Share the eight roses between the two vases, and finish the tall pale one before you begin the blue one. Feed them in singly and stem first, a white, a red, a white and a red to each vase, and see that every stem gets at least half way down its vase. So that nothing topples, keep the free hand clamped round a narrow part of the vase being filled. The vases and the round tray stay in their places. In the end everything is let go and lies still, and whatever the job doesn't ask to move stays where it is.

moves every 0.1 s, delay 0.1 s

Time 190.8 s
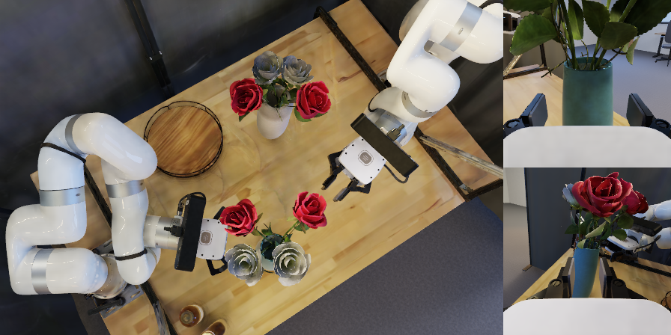C574 R547750305431506428572519433032e609680370 L503768277599503486514500599088e406721333

hold
hold
hold
hold
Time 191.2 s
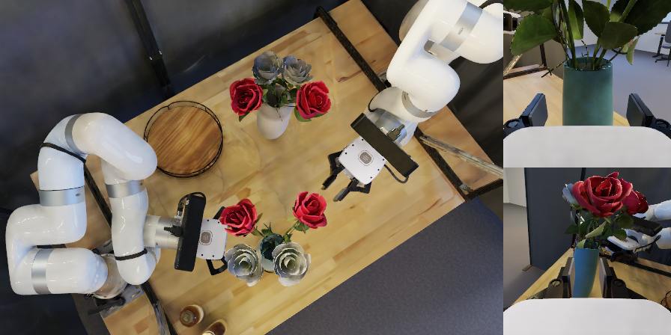C574 R547750305431506428572519433032e609680370 L503768277599503486514500599088e406721333

hold
hold
hold
hold
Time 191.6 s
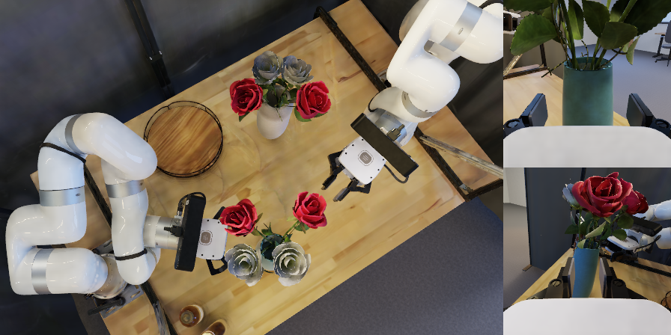C574 R547750305431506428572519433032e609680370 L503768277599503486514500599088e406721333

done
